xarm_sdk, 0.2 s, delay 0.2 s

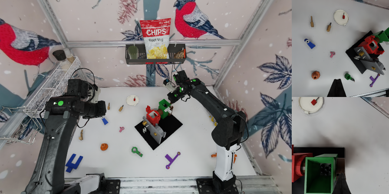R 468 -98 173, 37 31 -88, 62 -78 -1, 0. L 288 270 300, 49 -22 -84, 0 -97 25, 0. Camera -51 62 798, 65 0 -76, -1 -100 -1
right.set_servo_cartesian([467.5, -98.0, 173.1, -179.4, -28.8, 38.2])
right.set_gripper_position(0)
left.set_servo_cartesian([287.6, 270.4, 299.7, 163.4, -28.5, 8.1])
left.set_gripper_position(0)

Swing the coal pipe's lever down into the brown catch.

right.set_servo_cartesian([469.0, -99.5, 169.7, -180.4, -31.1, 38.7])
left.set_servo_cartesian([287.6, 270.4, 299.7, 163.3, -28.5, 8.0])
